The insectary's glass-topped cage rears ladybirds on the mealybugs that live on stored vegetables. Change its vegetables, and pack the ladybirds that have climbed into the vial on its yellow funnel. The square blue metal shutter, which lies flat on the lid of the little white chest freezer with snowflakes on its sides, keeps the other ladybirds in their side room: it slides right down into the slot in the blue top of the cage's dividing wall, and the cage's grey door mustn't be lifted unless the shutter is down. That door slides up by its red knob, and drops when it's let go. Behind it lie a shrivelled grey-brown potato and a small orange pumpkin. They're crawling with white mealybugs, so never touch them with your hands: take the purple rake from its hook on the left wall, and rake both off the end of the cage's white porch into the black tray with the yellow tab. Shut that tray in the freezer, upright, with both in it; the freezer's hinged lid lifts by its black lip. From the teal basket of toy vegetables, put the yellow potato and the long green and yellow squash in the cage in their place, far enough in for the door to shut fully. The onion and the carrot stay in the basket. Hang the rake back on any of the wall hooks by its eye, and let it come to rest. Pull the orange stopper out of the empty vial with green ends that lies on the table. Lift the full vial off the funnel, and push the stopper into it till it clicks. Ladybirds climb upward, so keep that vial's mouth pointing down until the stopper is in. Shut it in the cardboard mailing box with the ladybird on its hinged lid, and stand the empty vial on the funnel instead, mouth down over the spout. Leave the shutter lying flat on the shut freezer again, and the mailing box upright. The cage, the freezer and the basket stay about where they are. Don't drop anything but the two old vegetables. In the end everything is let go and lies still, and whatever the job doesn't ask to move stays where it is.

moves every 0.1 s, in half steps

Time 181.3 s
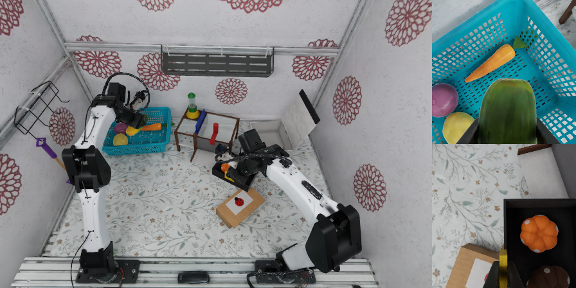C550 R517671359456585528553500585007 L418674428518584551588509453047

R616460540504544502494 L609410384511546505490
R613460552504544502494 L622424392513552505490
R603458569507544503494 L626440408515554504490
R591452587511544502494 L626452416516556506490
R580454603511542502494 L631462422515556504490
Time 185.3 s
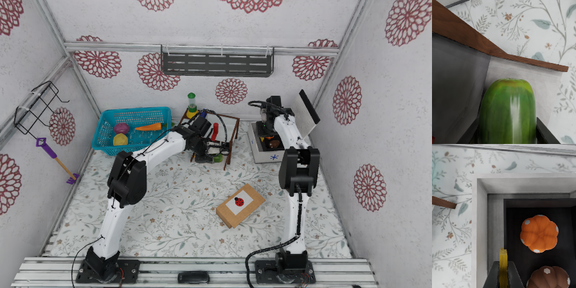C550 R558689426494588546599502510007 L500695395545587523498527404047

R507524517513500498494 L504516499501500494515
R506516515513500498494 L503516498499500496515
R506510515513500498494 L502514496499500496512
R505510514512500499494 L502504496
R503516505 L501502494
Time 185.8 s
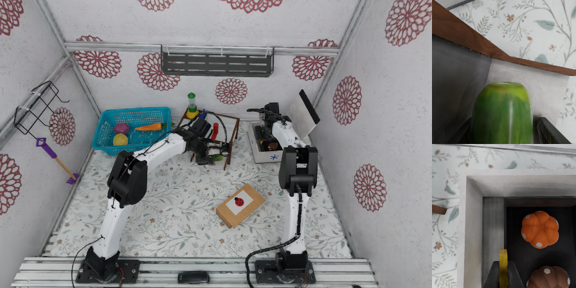C550 R559696429495586551599500510007 L501697396546585524498528404060

R505524497 L500502493
R503522490497500500516 L488470486
R505518487494500499516 L477440482
R505518487494500499513 L467412477497496500500
R503512490 L456384472500494497500
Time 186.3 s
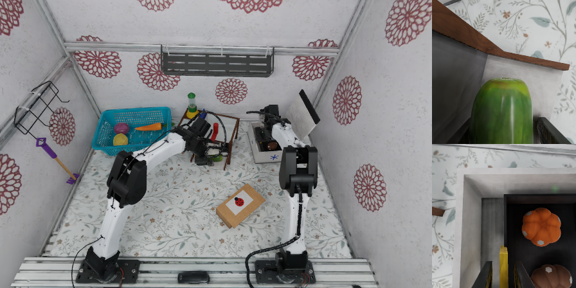C550 R559698429495585552600500510022 L499696394544587522498526403060

R504510492 L462382473512474489500
R504504495 L470396472520456483500
R505476487 L479432471524440478500
R507452475 L491456484528430473500
R507424465 L503464493529428465500
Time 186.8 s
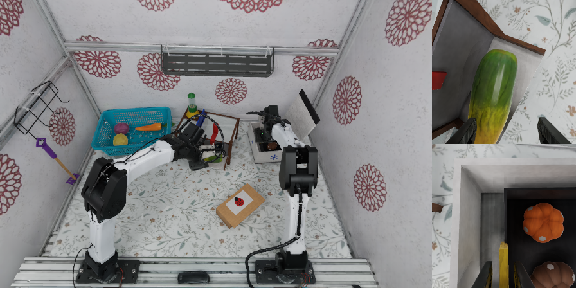C550 R559699427495586550600500510022 L493689386540583539522532408060

R508394463 L501458504533424457500
R516374450506502501500 L498444511536424450500
R522368441511504502500 L498434514538424443500
R540378421522508507532 L499430513537428437500
R558398402530512511532 L499432508536430433500
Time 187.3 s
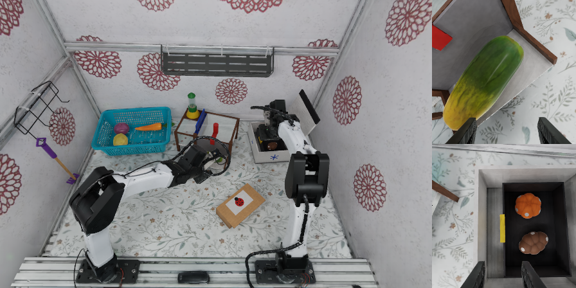C550 R561682416495585553600501508044 L493693382534570563561536429060

R578410403540518511518 L495434506535432429500
R585402423552518512500 L493434505534436427500
R590390447563518509500 L492434503532438424500
R593382459567516509500 L491434501532440421500
R599378477569514505500 L493448505528450429500
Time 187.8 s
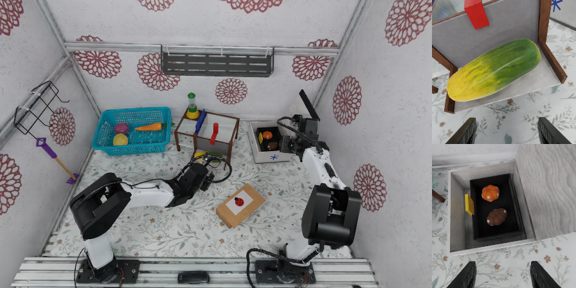C550 R580670397501569572600506493054 L492693379528550582588519458060

R601376487569512500500 L494468509524458437500
R592382506565508495500 L496484515518470453489
R583388517560506492500 L496498515512480469489
R566400524554504489500 L495490511509488479493
R556412524548502488500 L496478505509492481500
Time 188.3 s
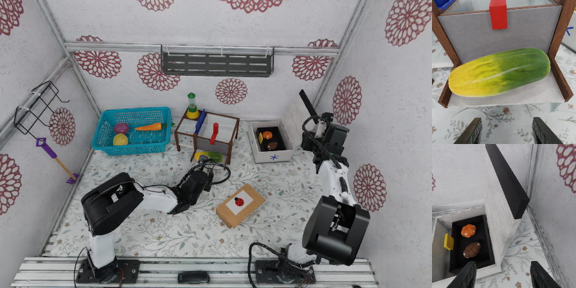C550 R598657397509546588599508486054 L493695380526540588595506470050

R534442517536500492500 L495474503508492484500
R518470512525498494500 L491478501506492488500
R506486508515496497500 L490482500506494491500
R503488505510498498500 L492484499504494492500
R505482504510498498500 L492486499504494492500
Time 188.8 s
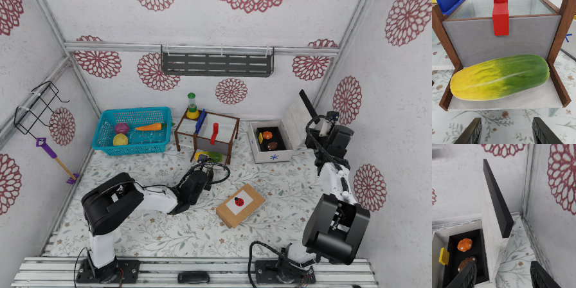C550 R602653400511535593599507486054 L493694381526538589596503471050

R504482502509498499500 L492486499504494492500
R504486502509498499500 L492486499504496492500
R504488499506500498500 L493486497504496492500
R504488499506500498500 L492486499503496493500
R504490499506500498500 L493486497503496493500
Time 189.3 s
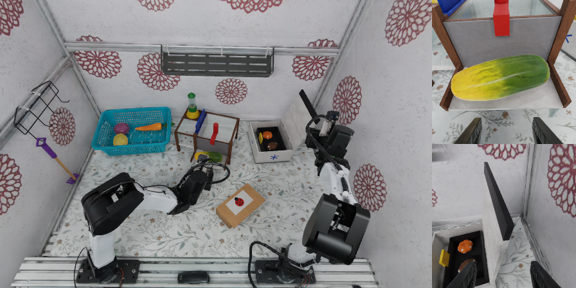C550 R602652400511534594599506486054 L493694381526537589596503471050

R504490499506500498500 L493486497503496493500
R504490499506500498500 L494486499503496493500
R504488499506500498500 L493486500503496493500
R504488499506500498500 L493486497503496493500
R504488499 L493486497503496493500
R504490499 L494486499503496493500
R504490499 L494486499503496493500
R504490499 L492486499503496493500
R507490524506500498500 L493486497503496493500
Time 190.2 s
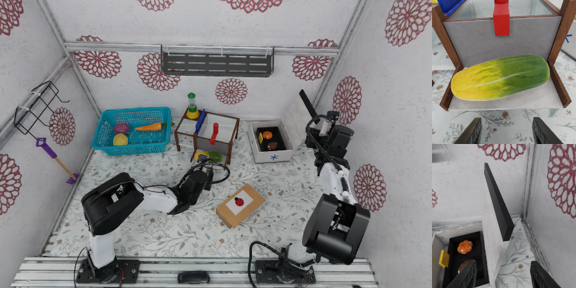C550 R602652400511533594599506486054 L493694381526537589596503471050

R507490549508500497500 L493486497503496493500
R509494572508500497500 L494486499503496493500
R509482582512500496500 L492486499503496493500
R488464567514500495482 L494486499503496493500
R475454547514500492482 L494486499503496493500
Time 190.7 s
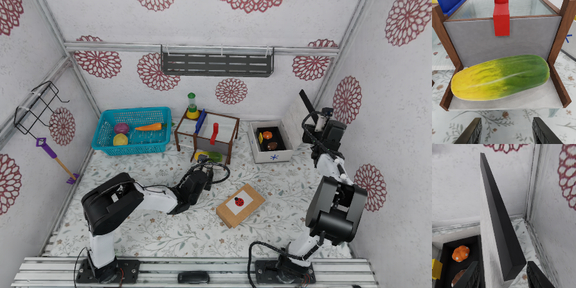C550 R602658411509535593599507488041 L493694381526537589596503471050

R452450522513496484490 L493486497503496493500
R439450507512494475500 L493486497503496493500
R426456496508488460500 L494486499503496493500
R413458488507480448500 L493486497503496493500
R420466483508476438500 L494486499503496493500
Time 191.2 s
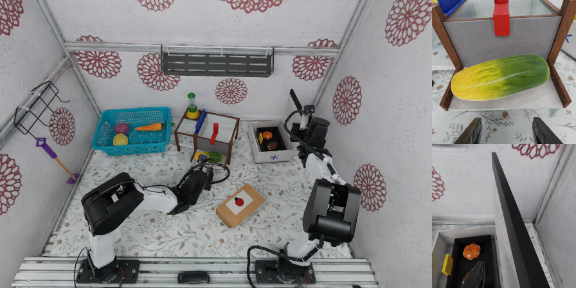C550 R588657413507534594600491496036 L493694381526537589596503471050

R432472484509474430500 L493486497503496493500
R438484485510476427500 L493486500503496493500
R435490487510474424500 L493486497503496493500
R423506491512474423500 L493486497503496493500
R418516494512474423500 L493486497503496493500
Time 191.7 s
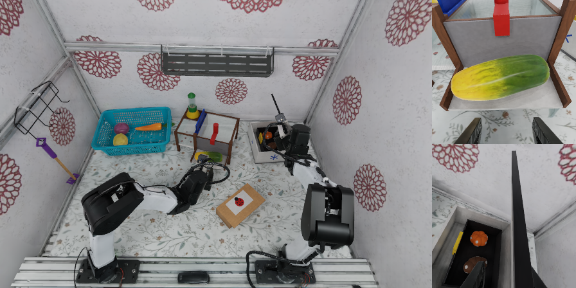C550 R572664410501535594587453517036 L493694381526537589596503471050

R419524496513474422500 L494486499503496493500
R424530500515476424500 L494486499503496493500
R435538502517478427500 L494486499504496495500
R439544504518478428500 L494486499504496495500
R450540501520480435500 L494486499504496495500
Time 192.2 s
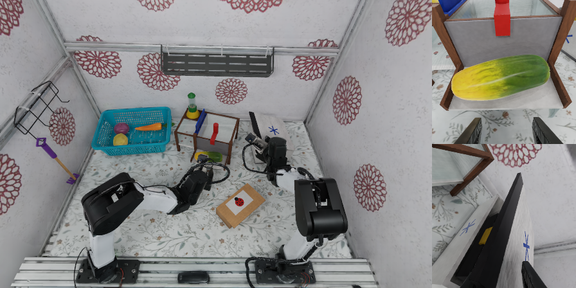C550 R555680408496536593554422533036 L493694381526537589596502471050

R455528502522482441500 L494486499504496495500
R465516503523484449500 L494486499504496495500
R471510504523486457500 L494486499504496495500
R480504507523490467500 L494486499504496495500
R487504506520492473500 L496486498504496495500
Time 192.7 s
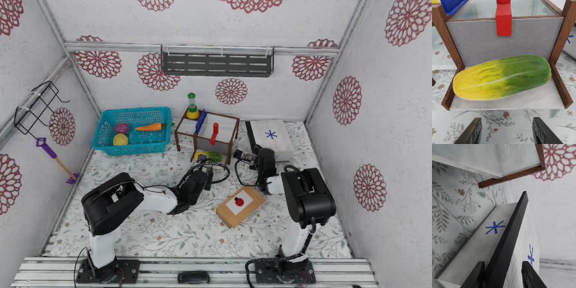C550 R548691406494535593528411535036 L493694381525537589596503472050

R491502504518494477500 L496486498504498495500
R493510500517494478500 L497486500
R496494471513496484500 L497486500
R500476444512498489500 L498486501
R487434443502492506513 L498486501
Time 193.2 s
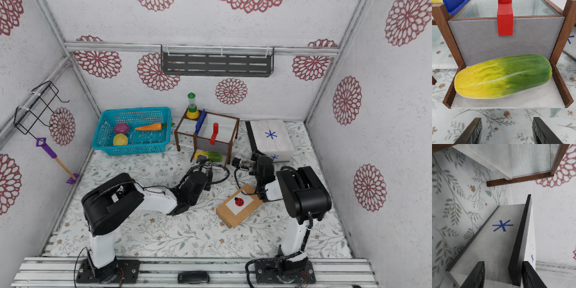C550 R547694401494531595516407532039 L492694380525536590596502473050

R472400456494486519513 L498486501
R452368495485480538518 L498486501
R440370515472474547511 L498488501
R432402528455470554506 L498486501
R431438520442468553500 L500486500
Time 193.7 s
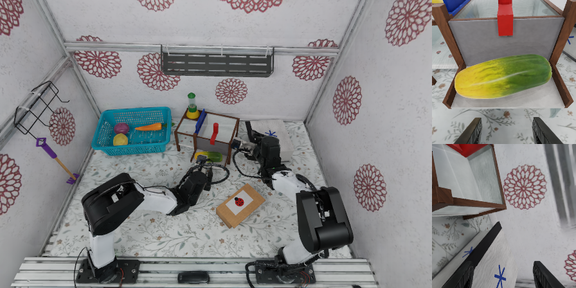C550 R538666404475531591532413539059 L492694380525536590596502473050

R434466507433470554500 L500488500
R433478506430472554500 L500488500
R433492506429474555500 L498488501
R435492505429476555500 L498488501
R437494501429478555500 L500488500
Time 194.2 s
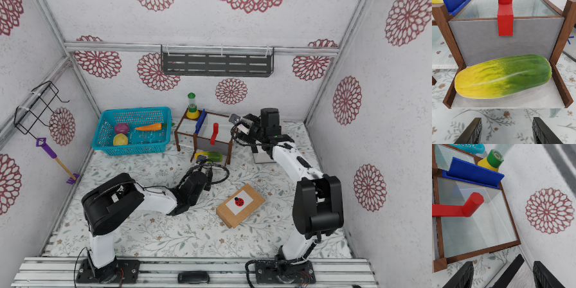C550 R525657411449546572547444569059 L492694380525536590596502473050

R437494501429480555500 L500488500
R438502499429482552500 L500486500
R440508501429484552500 L498488501
R453530496440486543500 L498488501
R464548494451490535500 L498488501
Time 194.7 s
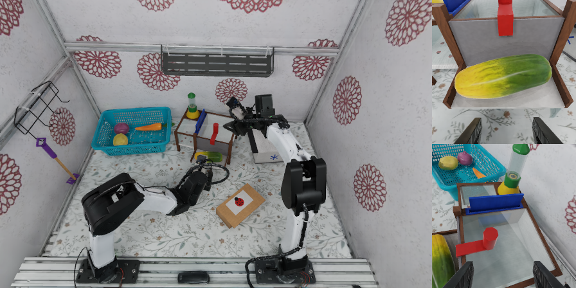C550 R514659416430551550550485585059 L492694380525536590596502473050

R478548486467492523500 L500488500
R489538488480494514500 L500486500
R495520489490496510500 L500488500
R497510492495496506500 L500488500
R498504494496496505500 L500488500
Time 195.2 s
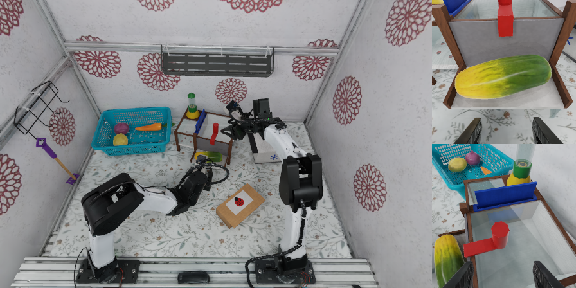C550 R513665415427551545550497586059 L492694380525536590596502473050

R498502494496496505500 L498488501
R498502494496496505500 L500488500
R498502494496496505500 L500490500
R498502494496496505500 L500490500
R498504494496496505500 L498490501
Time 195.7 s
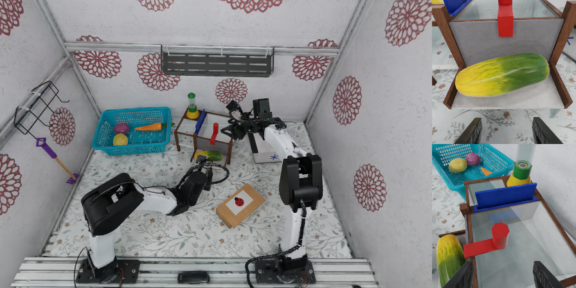C550 R512664415426551544550497587059 L492694380525536590596502473050

R498504494496498505500 L500490500
R501504494495498503500 L500490500
R502506496 L500490500
R502502496 L498490501
R502502496 L500490500
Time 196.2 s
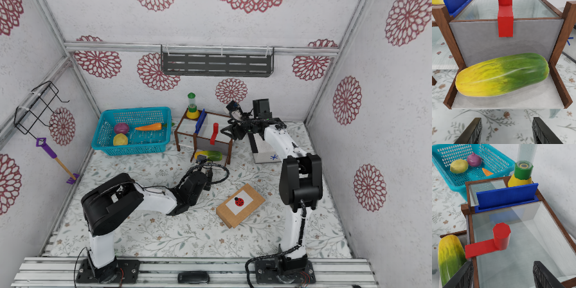C550 R512665415426550544550497587059 L492693380525536590596502473050

R502502496 L500490500
R502502496 L500492500
R502502496 L498492501
R485516506 L498492501
R467530516498500501500 L500492500
R452536526501500502500 L500492500
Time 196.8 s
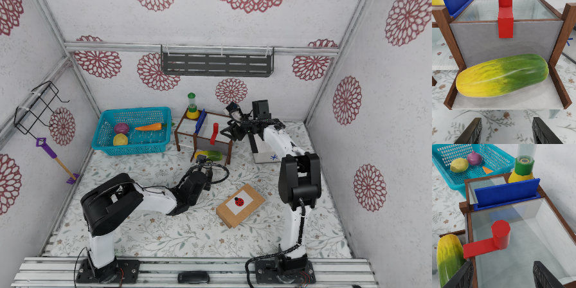C550 R511668415425551542549501587059 L492693380525536590596501473050

R443530533507500500500 L500494500
R444516532510500500500 L498494501
R454500535513502501500 L498494501
R465488534514504500500 L500494500
R470484531514504500500 L500494500
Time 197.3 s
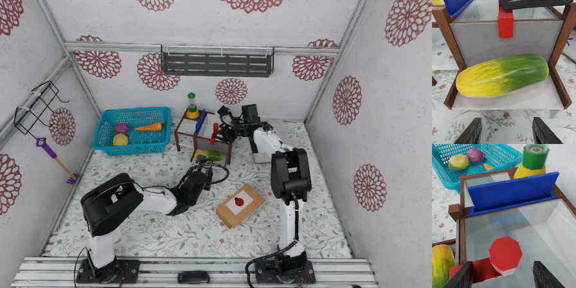C550 R503676419424550541548502588059 L492693380525536590596501473050

R477482523512504499460 L500492500
R483482517510504500460 L500492500
R489482515509504499467 L500492500
R489480512509502499485 L498492501
R489480512509502499485 L500494500
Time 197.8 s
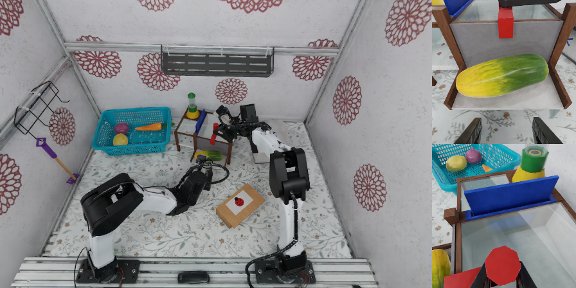C550 R502676420424550542548501587024 L492693380525536590596501473050

R489480512509502499485 L500494500
R490462510507502500490 L500494500
R490444507506502498490 L498494501
R490426507507502500490 L500494500
R492416506507504500490 L498494501
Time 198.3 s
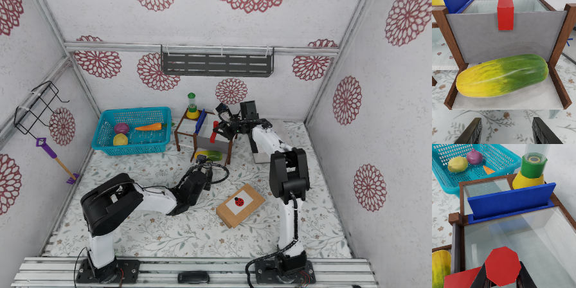C550 R502672420424551541548501588024 L492693380525536590596501473050

R492414506508504501490 L500494500
R492412506507504503490 L500494500
R493414505507504503490 L500494500
R493418505507504503490 L498494501
R495432506507504503490 L498494501
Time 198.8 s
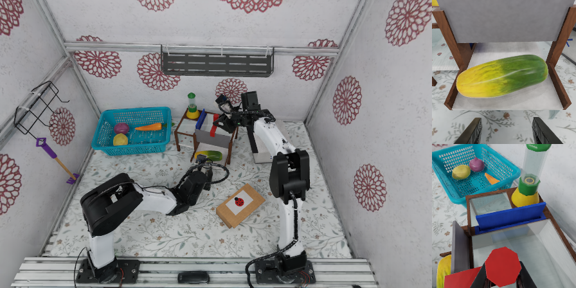C550 R502662420425552540548501588024 L492693380525535590596501473050

R495444506504504502490 L500496500
R495456506504504502490
R495466506504504502490
R495476506504504502490
R495478506505504504490
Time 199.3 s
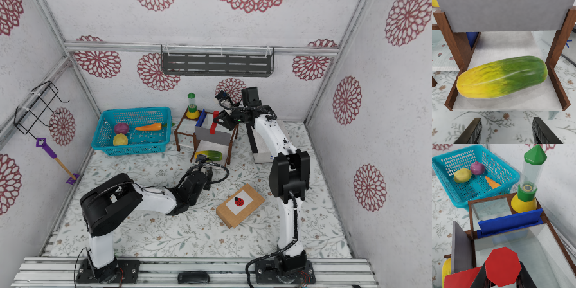C550 R502658420425552540548501588024 L492692380525535590596501473050

R495480506505504504490
R495480506504504502490
R495480506504504502490
R495480506504504502490
R495480506505504504490
R495480506505504504490
R495480506504504502490
R495480506504504502490
R495480506504504502490
R495482506504504502490
R495484506504504502490
R495484506504504502490
R495484506504504502490
R495484506504504502490
R495484506504504502490
R495484506504504502490
R495484506504504502490
R495484506505504504490
R495484506505504504490
R497492502504502502490 L508492521502500499500
R498500501501502502490 L516482543505500497500
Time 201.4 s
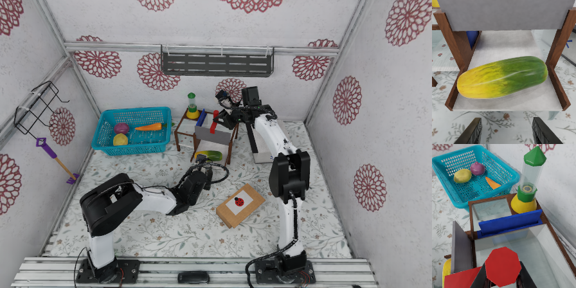C550 R502657420425552541548501588024 L493691381525534590596500473050

R500502500 L526478558507502495500
R500506500500500500490 L528484568508502497500
R501506502 L527506566507504503500
R501506502 L527518562506504505500
R501506502 L528518564508506504500
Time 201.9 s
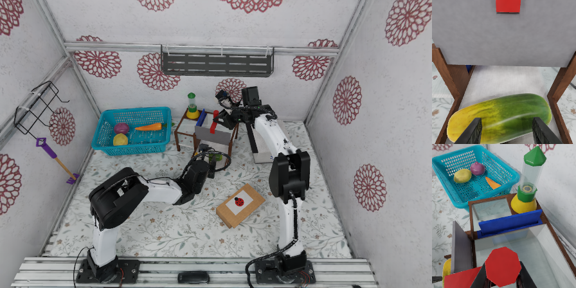C550 R502657420425552541548501588024 L496687392525528593597498475050

R501506502 L529512565510506500500
R501506502 L528508568512506499500
R501506502 L527506566513506501500
R501506502 L528508564511506502500
R501506502 L527510562510506503500
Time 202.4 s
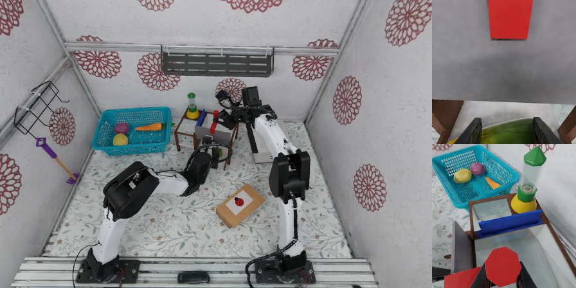C550 R502657420425552541548501588024 L499686405525520595597498475050

R501506502 L524512559510506503500
R500506500 L522516555507506503500
R501506502 L520518549507506503500
R500506500 L520514549505506497500
R499506498 L510518517498508497500
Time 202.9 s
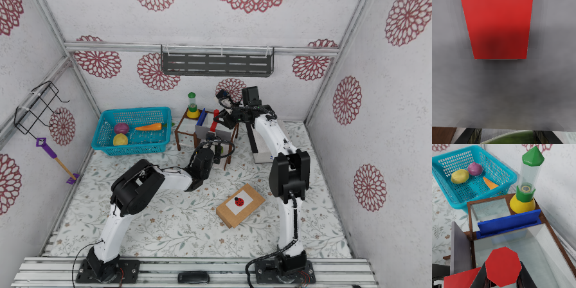C550 R502657421426552542549500587024 L501686410523517596597502477050

R498506494 L497520482492510499500
R497506492 L496522473489510498500
R497506492 L486522449484508502500
R497506492 L480522433480506507500
R496506491 L478520430480504507500
